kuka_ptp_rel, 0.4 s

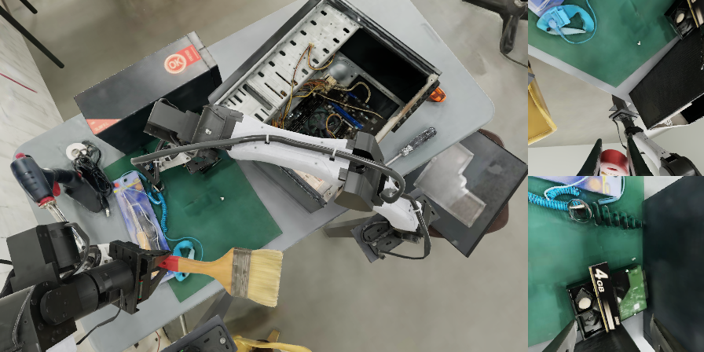R joints 42 135 129 -57 3 -50, 428 61 129, 37 27 -89, 93 -3 38, 65. L joints -10 81 86 -91 31 -57, 215 187 244, -2 -50 -86, 73 -60 33, 20. Camera 157 11 796, 17 -10 -98, -52 -86 0

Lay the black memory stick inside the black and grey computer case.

R: PTP_REL {A1 -0.40, A2 6.40, A3 4.78, A4 -0.34, A5 -2.85, A6 -5.69}
R: GRIP(66.4)
L: PTP_REL {A1 0.15, A2 -0.03, A3 -0.14, A4 -0.06, A5 0.01, A6 0.18}
L: GRIP(0.0)
